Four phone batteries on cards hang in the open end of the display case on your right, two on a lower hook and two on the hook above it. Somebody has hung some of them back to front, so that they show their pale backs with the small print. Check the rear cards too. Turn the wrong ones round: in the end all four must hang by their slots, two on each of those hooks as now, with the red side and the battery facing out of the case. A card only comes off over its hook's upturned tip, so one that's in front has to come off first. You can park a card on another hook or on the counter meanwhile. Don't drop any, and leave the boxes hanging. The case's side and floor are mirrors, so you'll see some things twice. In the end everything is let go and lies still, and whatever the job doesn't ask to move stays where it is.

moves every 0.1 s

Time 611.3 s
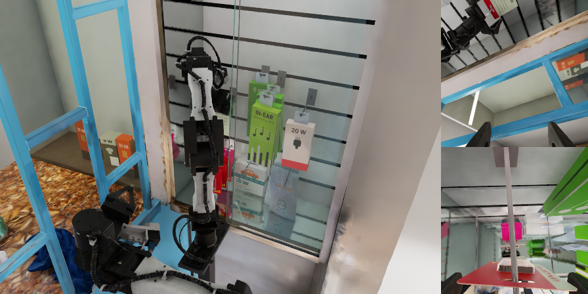C532 R499629516530578554588498453093 L445636413517497599457590510053

R503494505505503500500
R503495505504503500500
R504495505504503500500
R503495504504503500500
R503496503503502500500
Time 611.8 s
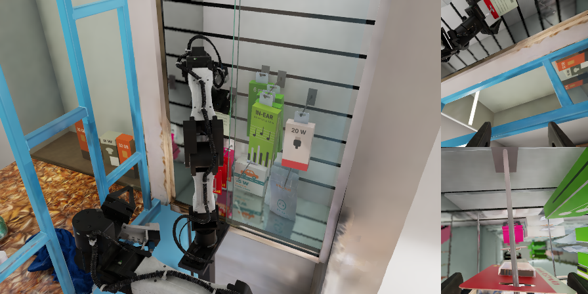C532 R499629517530577556588500452093 L445636413517497599457590510053

R502497502
R502498500
hold
hold
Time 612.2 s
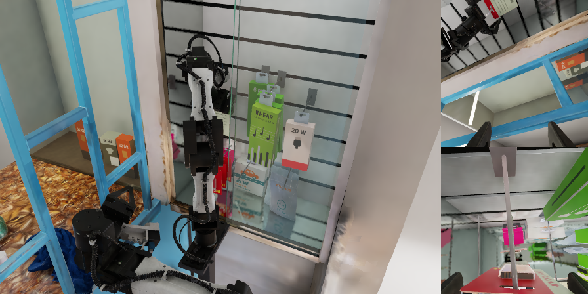C532 R500628517531576556587501451093 L445636413517497599457590510053

hold
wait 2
R500500499500500500480
R500500499500500500480
R500500499500500500489
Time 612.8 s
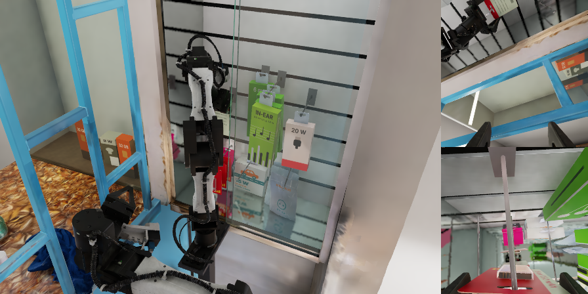C532 R500628517531576556587501451079 L445636413517497599457590510053

R500500499500500500494
R500500499500500500494
R500500499500500500494
R500501495500501499504
R499502490499502499500
R497502485
R496504481498502499500
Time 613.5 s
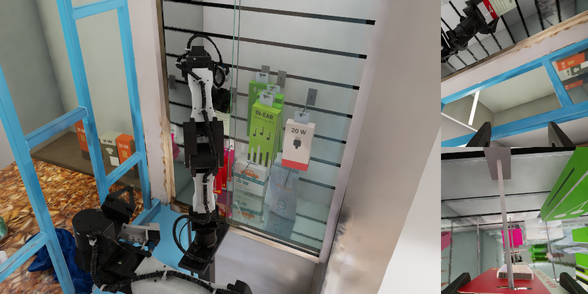C532 R500627516533575557586501449079 L445636413517497599457590510053

R494507478497501499500
R493507476497501499500
R493507476497501499500
R493507478497501499500
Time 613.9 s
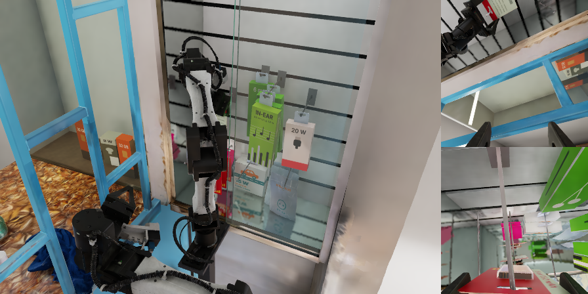C532 R498627511533575557586502449079 L445636413517497599457590510053

R494507482497499499500
R494506486497498499500
R496506489497498499500
R497506492497499499500
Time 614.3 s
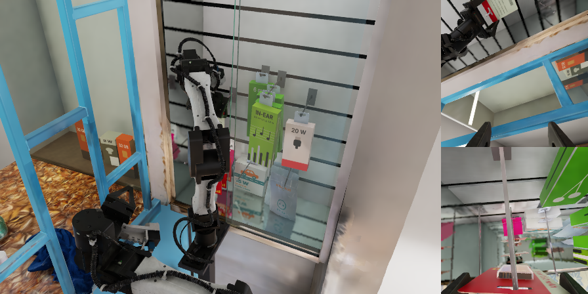C532 R496627509532575558586502450079 L445636413517497599457590510053

R498506493
R499506493
R499506493497499499500
R499506493497499499500
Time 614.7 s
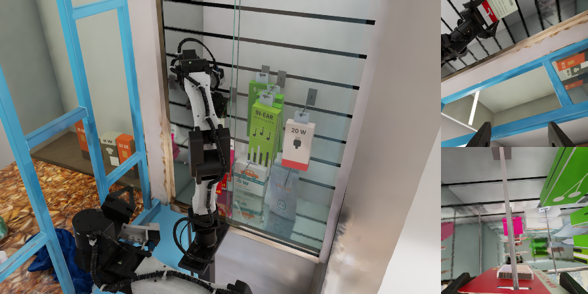C532 R496627508532575558586502450079 L445636413517497599457590510053

R499506494497499499500
R500506495
R500506498
R500505499
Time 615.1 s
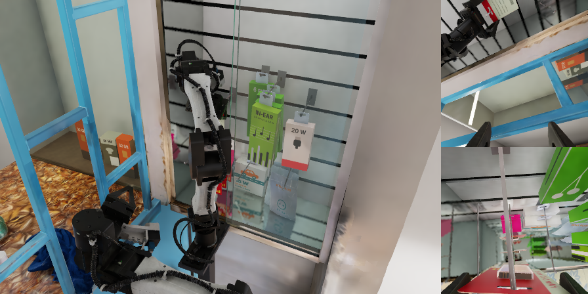C532 R496628507532576557587501450079 L445636413517497599457590510053

R500503500
hold
hold
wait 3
R500501500499500500515
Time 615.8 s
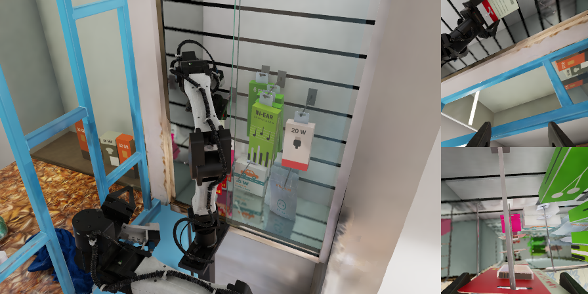C532 R496628507532576557587501450082 L445636413517497599457590510053

R500501500499500500515
R500501501500500500511
hold
hold
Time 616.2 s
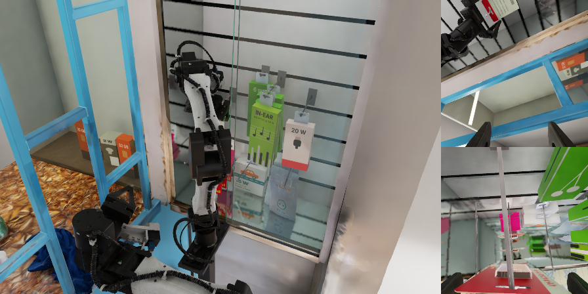C532 R496629506532576556587500450093 L445636413517497599457590510053

hold
R499500497500498500500
R498501493499497500500
R498497493502498500500
R497492493505498499500
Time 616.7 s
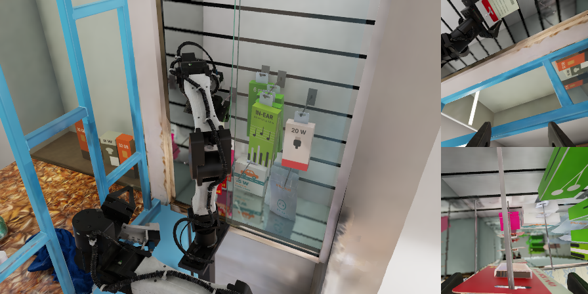C532 R496629506532576556587500451093 L445636413517497599457590510053

R498491494512499497500
R500491496517500494500
R500493497523501492500
R499491500528501492500
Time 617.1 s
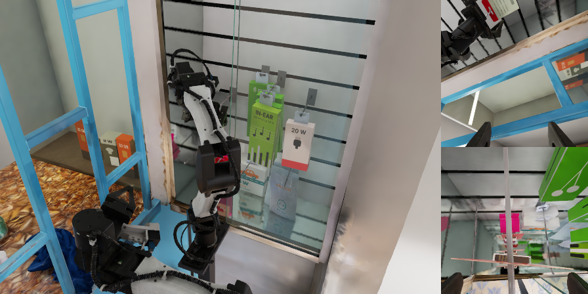C532 R494631502534568565589497455093 L445636413517497599457590510053

R496499498525499492500
R494505496522497493500
R497499500516499496500
R500492503512502499500
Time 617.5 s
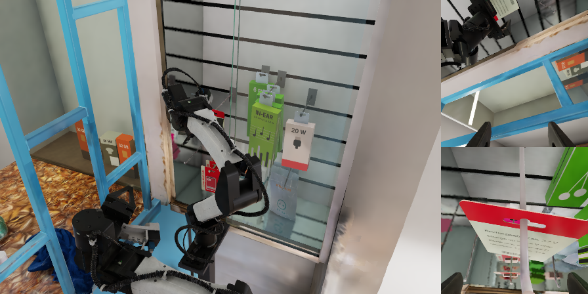C532 R491636499534555576592496461093 L445636413517497599457590510053

R503484506511504502500
R502487505508503502500
R501489504507502502500
R501491503506502502500
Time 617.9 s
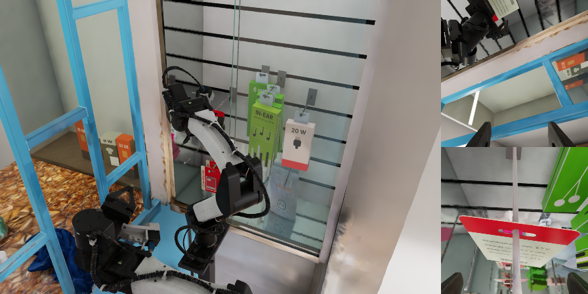C532 R492633500536551578591498459093 L445636413517497599457590510053

R500492502505501502500
R500495501503501502500
R500497500
hold
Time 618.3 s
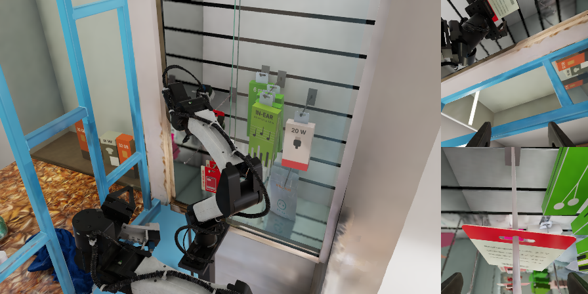C532 R492632501537550579591500458093 L445636413517497599457590510053

hold
hold
R499499504501500501500
R499498508501501501500
R500499510
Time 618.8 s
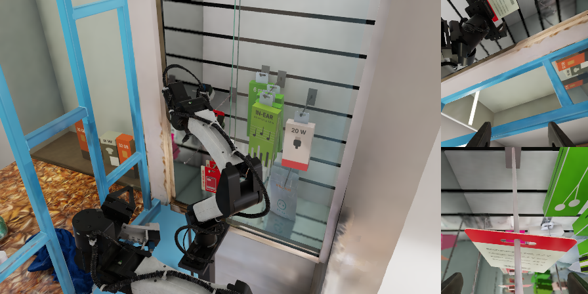C532 R492631501536548580590502457093 L445636413517497599457590510053

R501500510500502500500
R500503511
R500504512497501499500
R501504511497501499500
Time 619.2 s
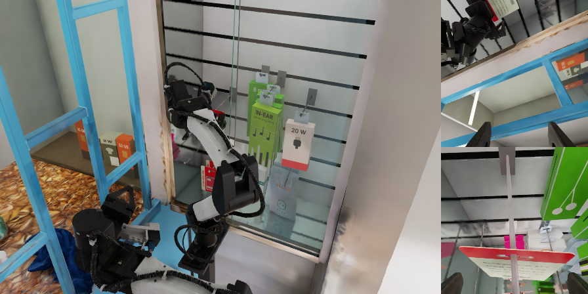C532 R494631504540547579588503453093 L445636413517497599457590510053

R501504511497500499500
R500504510497500500500
R501504510
R501505508497499500500
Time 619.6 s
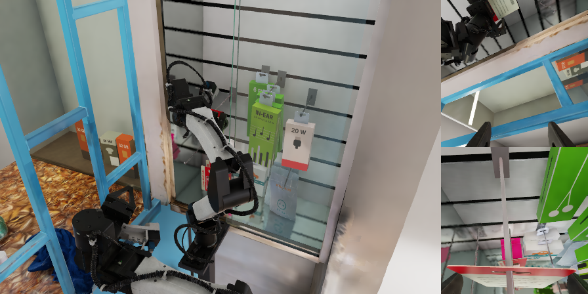C532 R496631506543547577586503450093 L445636413517497599457590510053

R501505507497500500500
R498505505497499500500
R497506505496498499500
R497505504497498500500
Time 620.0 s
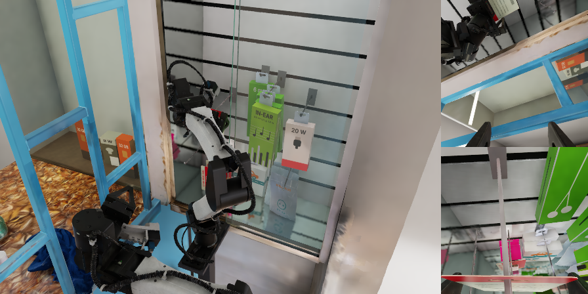C532 R497631506544547576586502449093 L445636413517497599457590510053

R498504503497498500500
R498504503497498500500
R498504503497498500500
R497503503498497500500
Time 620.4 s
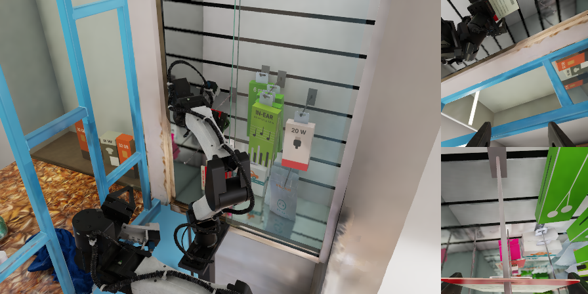C532 R497632507544548576586502449093 L445636413517497599457590510053

R497502502
R498501501
hold
hold
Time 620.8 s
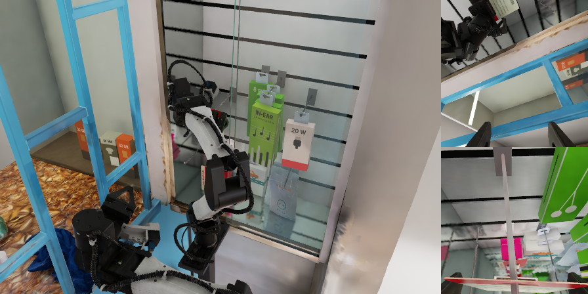C532 R496632507543549576587501451093 L445636413517497599457590510053

hold
hold
R500501500500501500477
R500501500499501500477
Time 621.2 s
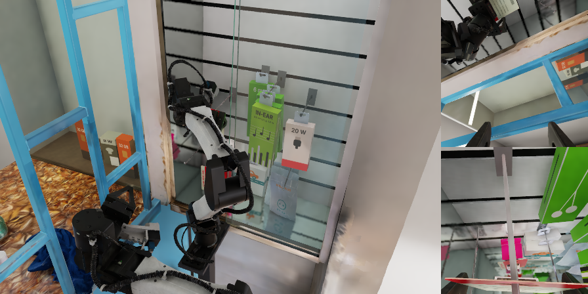C532 R496632507542549576587501451081 L445636413517497599457590510053

R501501500499501500487
R501501499500501500492
R501501499500501500492
R501501499500501500492
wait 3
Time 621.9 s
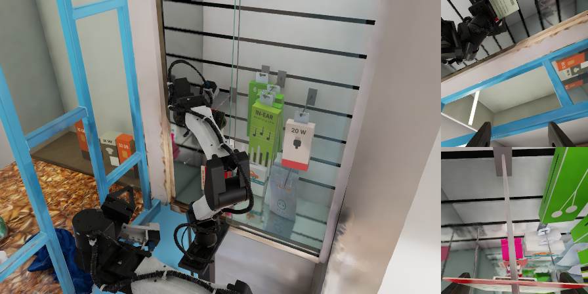C532 R496632507542549576587502451079 L445636413517497599457590510053

hold
R497506492493497501490
R493512485487495503490
R490513478481491505490
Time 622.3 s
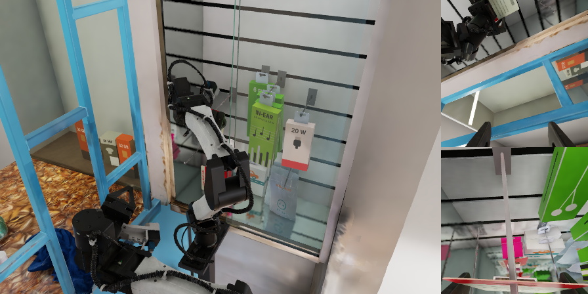C532 R496632506541551575587502451079 L445636413517497599457590510053

R486512474476487507490
R486511473476486508490
R486509473477487508490
R490506478482490507490
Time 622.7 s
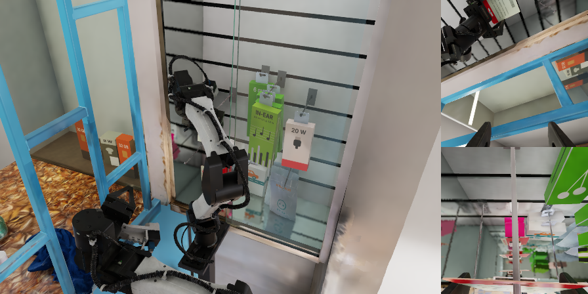C532 R493633501531565569591501458079 L445636413517497599457590510053

R493503482486492505490
R496500486491495503490
R498498489494497501490
R499496490496498500490
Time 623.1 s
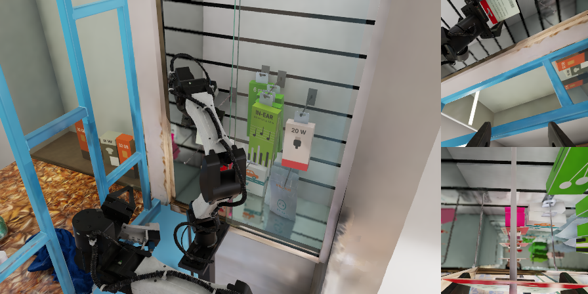C532 R492633499528571565592501460079 L445636413517497599457590510053

R498495491497498500490
R499494491
R499492491
R499492491
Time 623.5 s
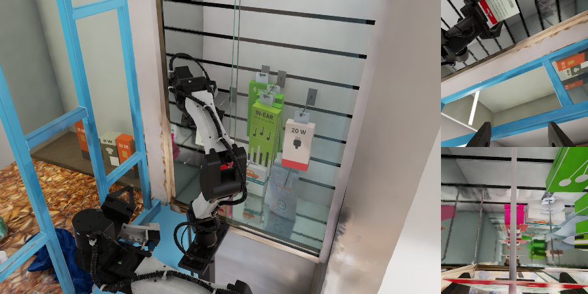C532 R492632498527572564592500461079 L445636413517497599457590510053

R499491491
R499492491
R500493490
R500495490
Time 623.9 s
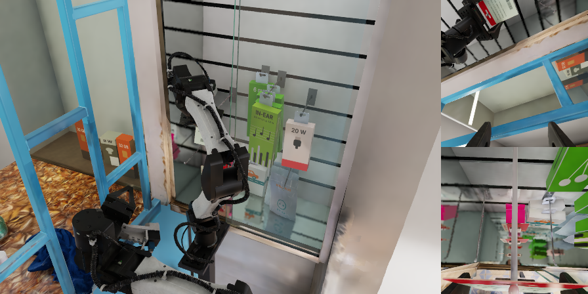C532 R491631497527571565592501461079 L445636413517497599457590510053

R500496489
R498497489
R496497490499497500490
R497497490499497500490
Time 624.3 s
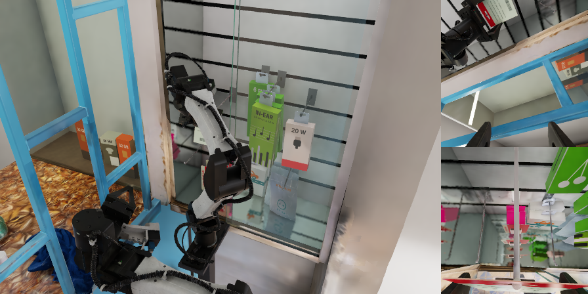C532 R490630497528570566592501460079 L445636413517497599457590510053

R498498491498497501490
R498500491497497501490
R498500491497497501490
R498500491497497501490
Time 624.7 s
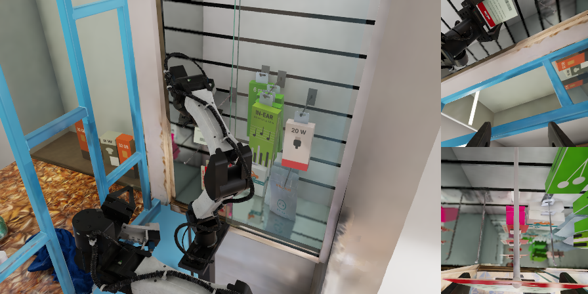C532 R490630496528570566592501460079 L445636413517497599457590510053

R498500491497497501490
R498501493497498501490
R498499496
R499497500
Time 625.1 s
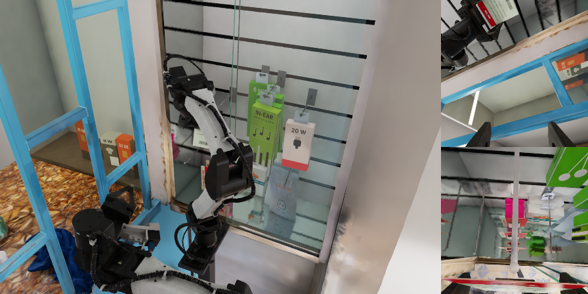C532 R490631494526573563593499462079 L445636413517497599457590510053

R499496502
R500497502
R500498502
R500498502
R500498503
R500498502
R500498502
R500498502
R500498502
R490505494497498506490
R481512485493496513490
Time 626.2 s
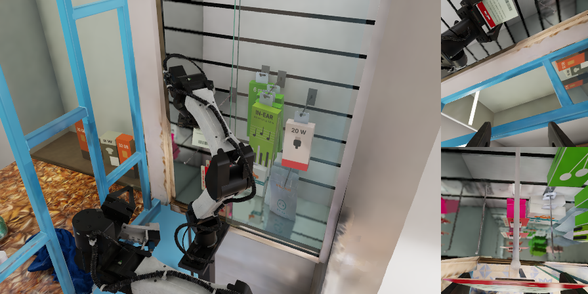C532 R488631494524573564593502463079 L445636413517497599457590510053

R469517475490492519490
R463522467486490522490
R460524461484488524490
R461525458483488524490
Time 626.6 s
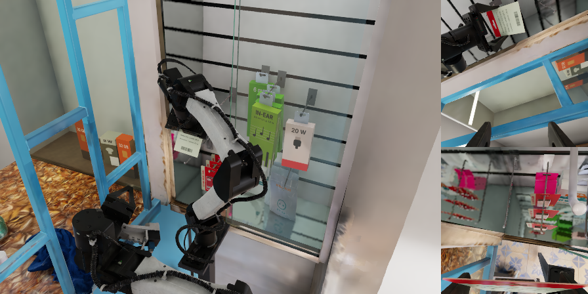C532 R476634487499580560594521474079 L445636413517497599457590510053

R461525455481488523490
R460527454479487521490
R463525451476488520490
R465524449475488518490
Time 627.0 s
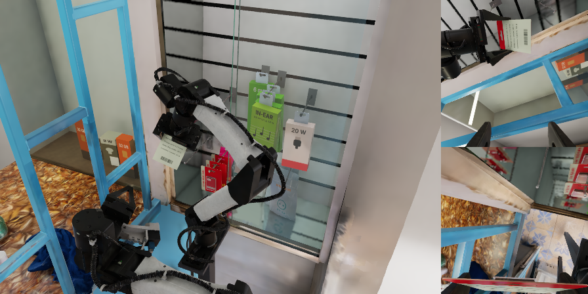C532 R463637474470583546590541484079 L445636413517497599457590510053

R469519446473488516490
R472516444472488514490
R477511443471488512490
R480508441470488509490
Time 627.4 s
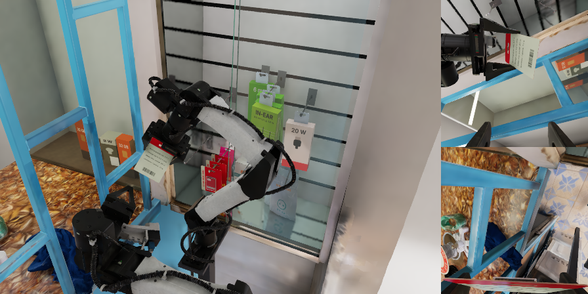C532 R454638461452584525585552488079 L445636413517497599457590510053

R483504439469487507490
R485501439468487505490
R487498440469487503490
R487495441469487501490
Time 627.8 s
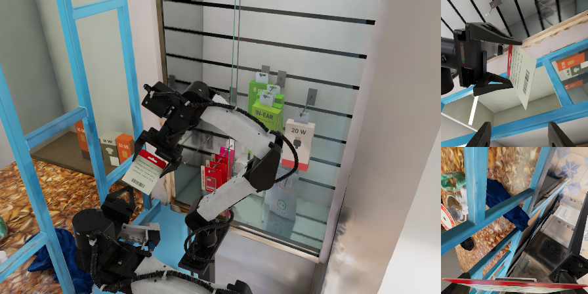C532 R448638442444582492582555487079 L445636413517497599457590510053

R486495447473487499490
R485494453476489499490
R487498462482489498490
R490502468487490498490
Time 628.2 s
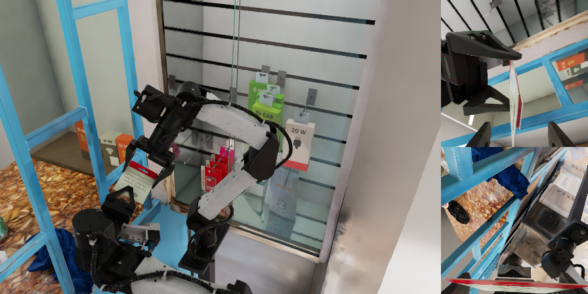C532 R445637429447580470585551487079 L445636413517497599457590510053

R494504478491493498490
R496505485493495498490
R498506491495498497490
R499507493496498496490
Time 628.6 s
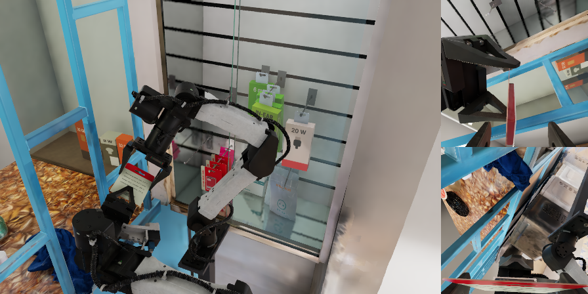C532 R444637426447578466585552488079 L445636413517497599457590510053

R499508493496497496490
R499508493496497496490
R499507494497497497490
R500504496498498498490
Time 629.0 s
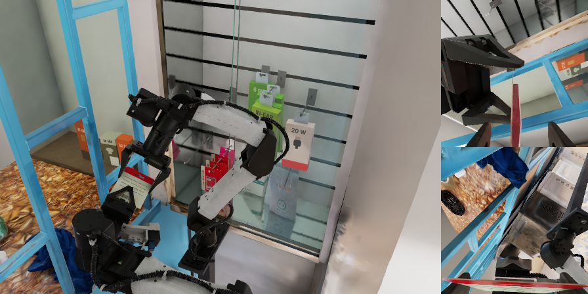C532 R443638425450579463586549488079 L445636413517497599457590510053

R500501498
hold
hold
hold
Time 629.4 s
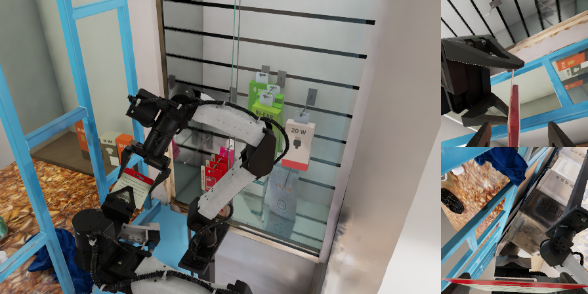C532 R443638424451578462587548488079 L445636413517497599457590510053

hold
L500500500500500500460
L500500500500500500460
L500500500500500500466
